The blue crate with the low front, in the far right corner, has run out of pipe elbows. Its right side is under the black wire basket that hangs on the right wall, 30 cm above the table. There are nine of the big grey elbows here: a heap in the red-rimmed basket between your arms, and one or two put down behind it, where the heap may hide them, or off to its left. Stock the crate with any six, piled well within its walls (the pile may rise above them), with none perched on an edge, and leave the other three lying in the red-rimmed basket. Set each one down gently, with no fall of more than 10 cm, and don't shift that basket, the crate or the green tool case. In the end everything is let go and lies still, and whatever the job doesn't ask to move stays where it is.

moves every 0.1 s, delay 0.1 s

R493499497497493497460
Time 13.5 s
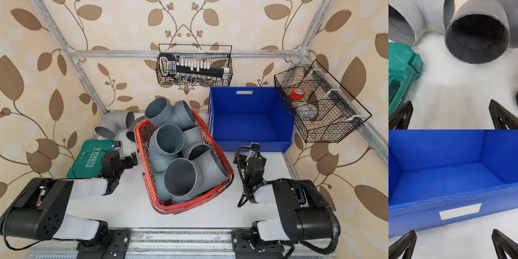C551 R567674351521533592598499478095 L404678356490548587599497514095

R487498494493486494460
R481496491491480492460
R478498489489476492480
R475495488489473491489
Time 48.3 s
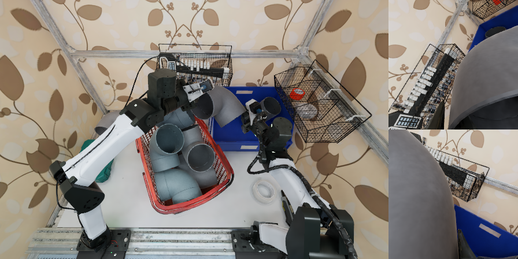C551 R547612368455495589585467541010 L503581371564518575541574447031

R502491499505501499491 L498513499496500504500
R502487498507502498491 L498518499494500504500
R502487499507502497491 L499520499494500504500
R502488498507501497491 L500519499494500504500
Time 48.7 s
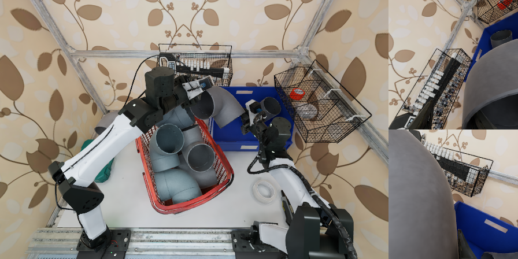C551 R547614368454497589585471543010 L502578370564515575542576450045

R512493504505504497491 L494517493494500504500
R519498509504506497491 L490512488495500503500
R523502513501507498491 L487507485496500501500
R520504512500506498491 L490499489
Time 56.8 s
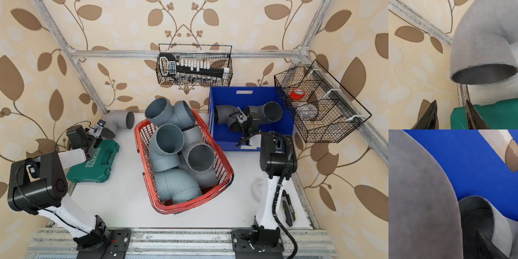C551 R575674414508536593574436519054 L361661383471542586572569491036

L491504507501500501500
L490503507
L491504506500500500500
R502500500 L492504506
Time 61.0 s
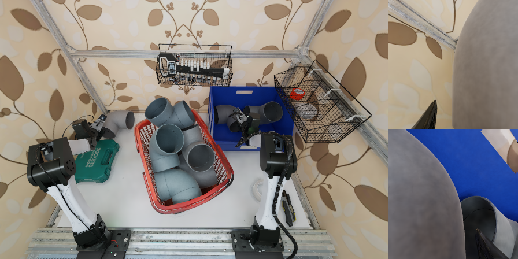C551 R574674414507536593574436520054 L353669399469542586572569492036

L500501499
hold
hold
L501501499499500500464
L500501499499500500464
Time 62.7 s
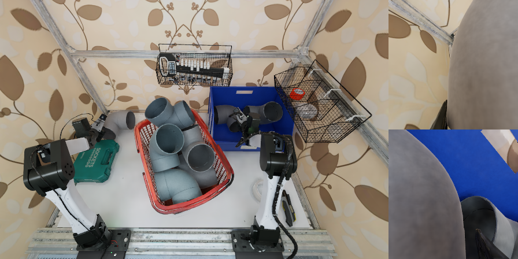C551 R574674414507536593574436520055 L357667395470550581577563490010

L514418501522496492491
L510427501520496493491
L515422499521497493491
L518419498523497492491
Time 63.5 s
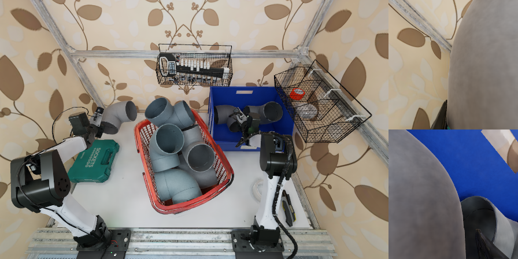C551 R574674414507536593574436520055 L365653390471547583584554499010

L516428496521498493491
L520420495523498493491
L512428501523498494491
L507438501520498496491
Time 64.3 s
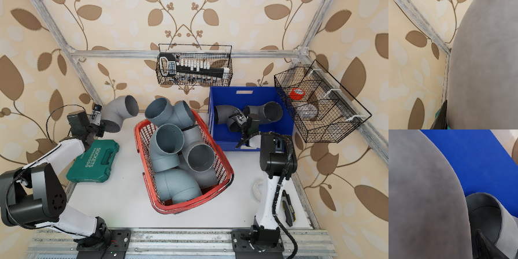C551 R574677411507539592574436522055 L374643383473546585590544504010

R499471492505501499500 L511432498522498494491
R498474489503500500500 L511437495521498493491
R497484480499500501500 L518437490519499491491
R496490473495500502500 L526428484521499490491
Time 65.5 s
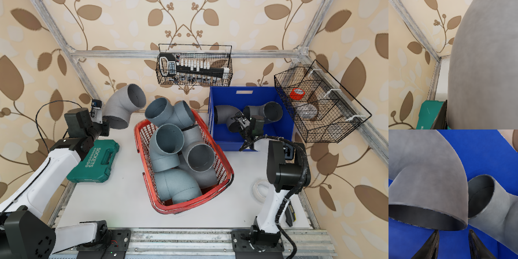C551 R573672397506551586579445527037 L392625370481541589596528507010

R495483483495501509500 L512427494521498494491
R495480485497500508500 L512427495521499494491
R495477488499500507500 L510426496523499495491
R494467486499501510500 L518413490526499493491
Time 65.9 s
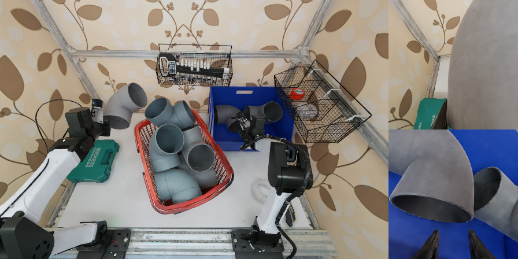C551 R572672394504556583582451530037 L394623368481542589596526507010

R495474487498501509500 L514418492524499493491
R496476490499500507500 L512423494523499494491
R495464486499502511500 L517414490525498494491
R496469489499502510500 L513422491523498494491
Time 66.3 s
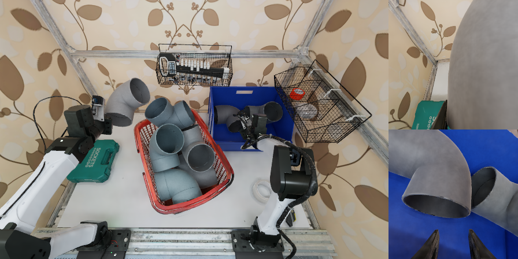C551 R571668391501560580585458530037 L399617366483539590597525507010

R496471491501501508500 L510427492522498494491
R495462487500502511500 L515416487524498493491
R496470488499502510500 L510422489523497493491
R496472490500501508500 L507425491523497493491
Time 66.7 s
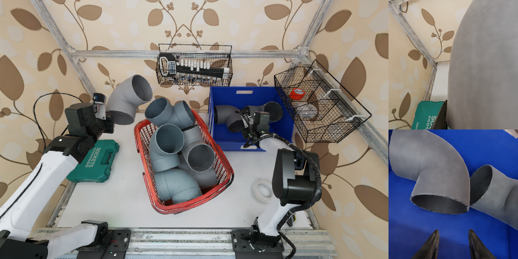C551 R570664388499562578589466529037 L404612364483538591597525507010

R494461486500503512500 L516417486525497493491
R494468487500502511500 L510424487523496493491
R495471490501501509500 L507427489523496493491
R494461485501503512500 L513419486524496492491
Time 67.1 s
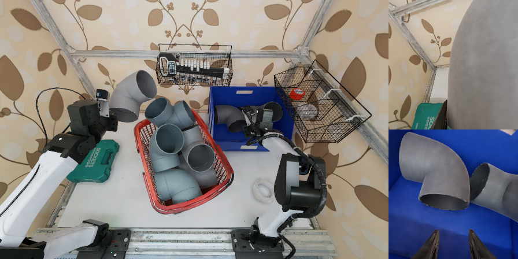C551 R569659385496564576593474527037 L410606363485535592596525507010

R494468487500502511500 L507425486523494492491
R495471489501501508500 L505428488523495492491
R492461486502503513500 L516425488523498490491
R489454480500505518500 L527420485523498490491
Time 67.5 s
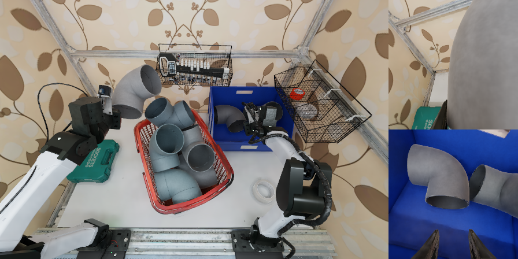C551 R568653382493565576595482525037 L415599360484531594596526507010

R490456482500504516500 L525422487523499489491
R489449481501504518500 L525427489522498488491
R488452479500505521500 L517438489519494489491
R489465480498504518500 L509446491517493490491
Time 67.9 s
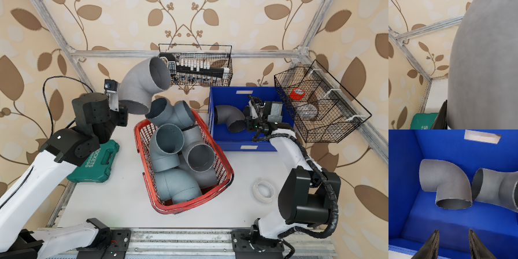C551 R566643378488564576598496520037 L427590357488525596596526505010

R487461479498504521500 L517448490516495489491
R485457477498505523500 L518448489516494489491
R483451475497505526500 L524447490516493489491
R482447472497505528500 L530450490515495488491
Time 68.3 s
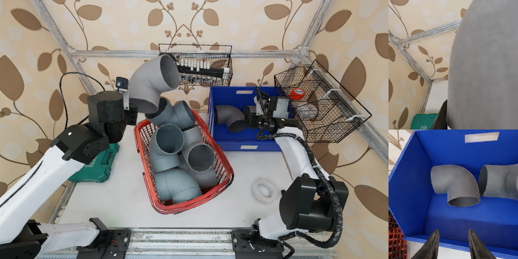C551 R564635374480564574598515513037 L436587356488523597595530505010

R482447471496504529500 L528456491514495488491
R482451469494504529500 L525460491512494488491
R483452468493503530500 L524464492512493488491
R484452467493502530500 L525467492511493488491
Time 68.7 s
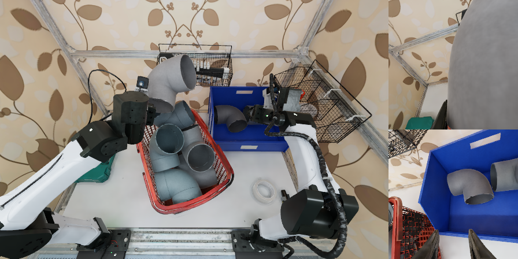C551 R560621369469560574592539506037 L451585355489522597595532503010

R486450468495501530500 L524470492511494488491
R487448468496501530500 L524473492511494488491
R486449470497501530500 L523475493510494488491
R486450472497501530500 L523477494510494488491
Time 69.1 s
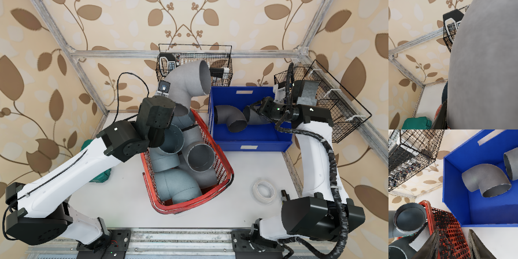C551 R559608364458554573578563499037 L465587353490522597593536502010

R485454475497500530500 L523480495509494490491
R485457477497500530500 L521484495508495491491
R483464478496500528500 L518485495508495491491
R483468479496500525500 L514484495508495491491
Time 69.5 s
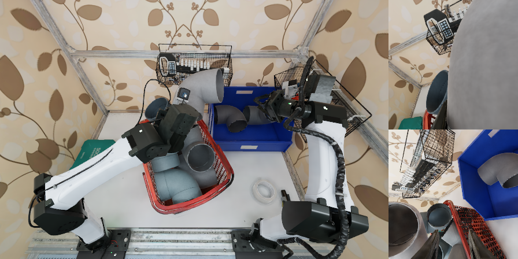C551 R558598360447544573557582493037 L477593352491523597591541499010

R483470481498499521500 L509480496508495490491
R487475485500499514500 L501472497509494488491
R486479487501499511500 L498469498510494487491
R485483488501498509500 L496468498510493487491
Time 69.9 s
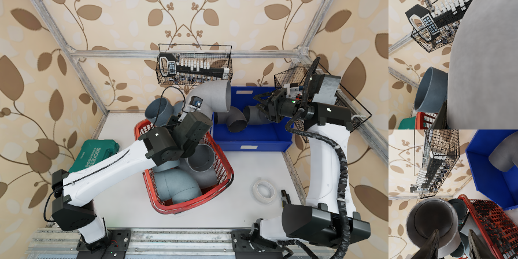C551 R555593357441538572541590486037 L484599351492526596589546495010

R483485488502498508500 L498469498510494487491
R483487488502498508500 L499471498510494487491
R482489488502497507500 L499472498510494488491
R483488489502497506500 L498472499509494488491
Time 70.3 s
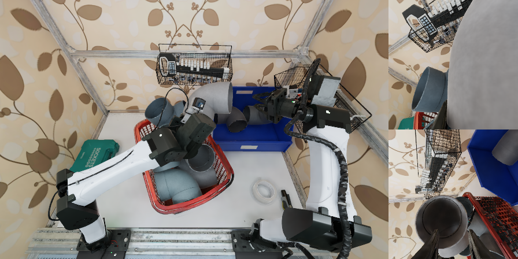C551 R553592356440535572533593483037 L486600351492526596588547495010

R484487490502497505500 L498472499509494488491
R485488490502497505500 L498471499510494487491
R487489490503497504500 L495468499510494486491
R490490490504498502500 L493466499510494486491
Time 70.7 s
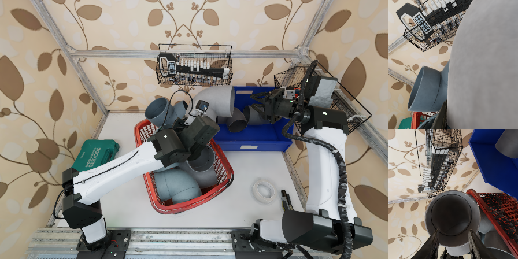C551 R550592356438533571528594481037 L488602351492527596587549494010

R491489490504497501500 L492465500511493486491
R492489491505497500500 L492465500510493486491
R492489491505497500500 L492465500510493486491
R492489491505497500500 L492465500510494486491
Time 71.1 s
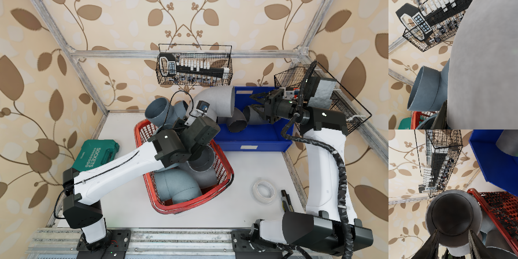C551 R550592356438533571527594480037 L488602351492527596587548494010

R493491492504497500500 L491468499510494487491
R495494494503498500500 L493476499508496490491
R498499498 L494481499505497493491
R499502501 L496485498504499495491
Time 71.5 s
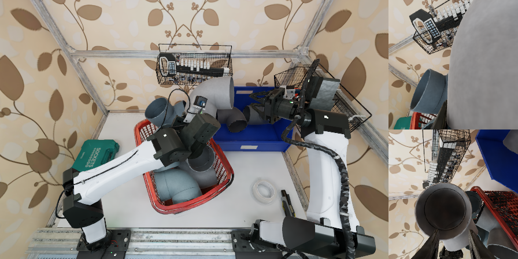C551 R548589353436530571528595485037 L487597351489521597591542502010

R500502501 L496488498502500496491
L497493498
R501501501 L498498498
L500502499
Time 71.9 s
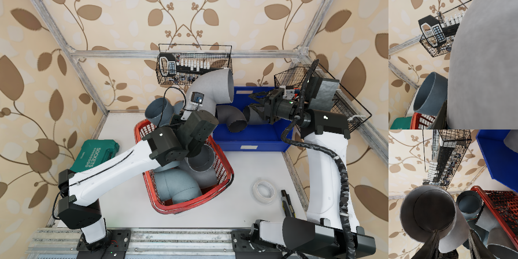C551 R548589353436530571528595485037 L486593350488518598593537504010

L502505500
L502505500
L502505500
L502505500
L502505500
L502505501
L502505501
L502504501
R492502512500502499500 L502505501
R483502523500503499500 L501504501
R473506529500503499500 L501504500
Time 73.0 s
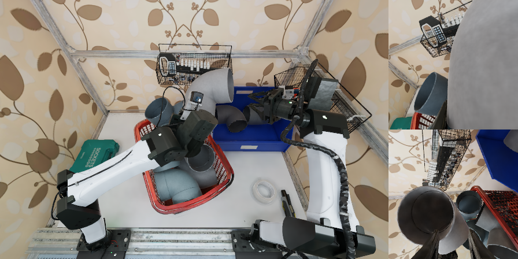C551 R546589354435530570528595485037 L486593350489518598593536504010

R472507530500504499500 L501504501
R476506525500504499500 L501503501
R479507522500504499500 L501503501
R484508519500503500500 L500503501
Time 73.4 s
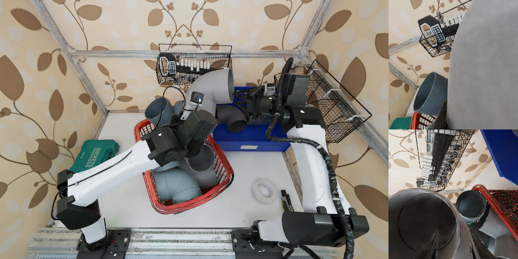C551 R535593361434532568529594483037 L486593350489519598593537503010

R487507516500503500500 L500502501
R494504511501503500500 L500502501
R498503508501503500500
R501502506500503500463
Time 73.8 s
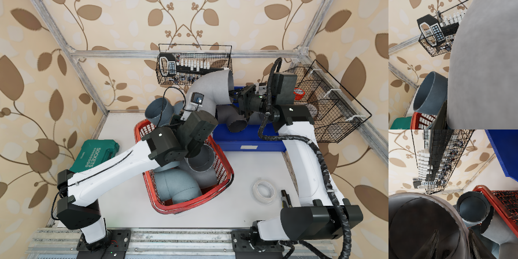C551 R530595364434533568529594483037 L486594350489519598593537503010

R501502505500503500463
R500500504501502500484
R500495504504501499493 L502502500
R500495504504501499493 L502502500
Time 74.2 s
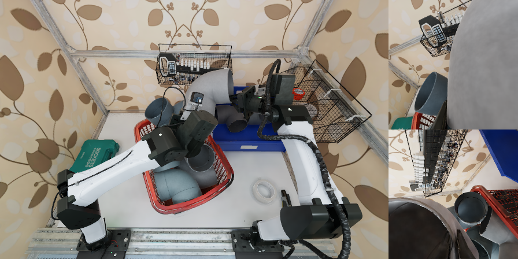C551 R531596365435535568528594479008 L486593350488519598593537504010

R500495504504501499493 L502502500
R500494503504501499493 L502501500499501500536
R500494503504501499493 L502501500499501500536
R500494502504500500493 L502502500499501501526
R500491499503499502493 L501504499498501503500
R499491498502498502493 L501505499498501504500
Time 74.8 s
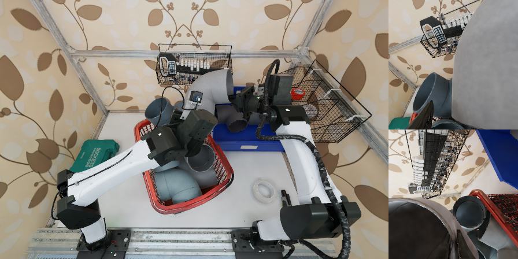C551 R531597367438535570531593481008 L486592351489518598594534504045

R499493497 L500505499498501504500
R504492507502499500493 L500506490498501504500
R507491515503499497493 L500507484498501504500
R509491521504500496493 L500506479499500504500
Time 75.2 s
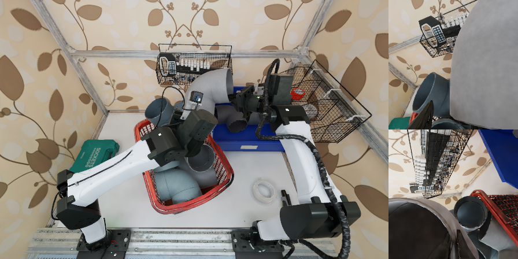C551 R531596368437534570531593483008 L486593350490519598594535503045

R509494515502500496493 L496504484499499503500
R512498507501501495493 L492503485500497503500
R513498502502501493493 L489501486501496502500
R515498501502501493493 L489499485501497502500
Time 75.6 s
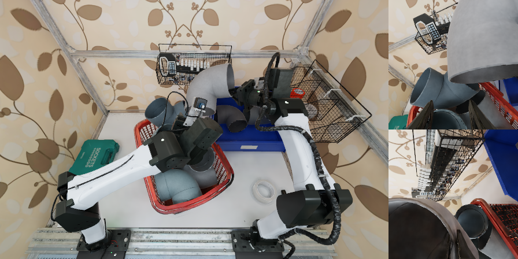C551 R533595373439534571535593487008 L489595345492521598593536500045

R515499502502502493493 L490498486501497502500
R514501502501502493493 L489498488501497502500
R513502502500502494493 L489499489502496502500
R513502502500502494493 L490498489502497502500
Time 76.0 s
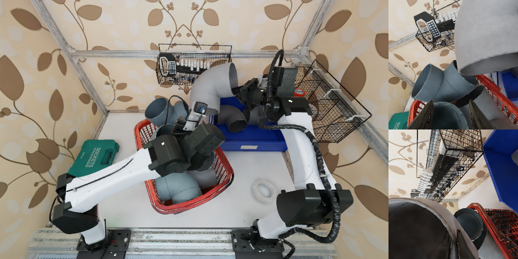C551 R536595374441534573541591490008 L489596341492521597593536500045

R513501502500502494493 L490497489502497502500
R511501501500502495493 L489497492502497502500
R507501500499502497493 L489497495502496502500
R505501499498502498493 L489496497502496502500
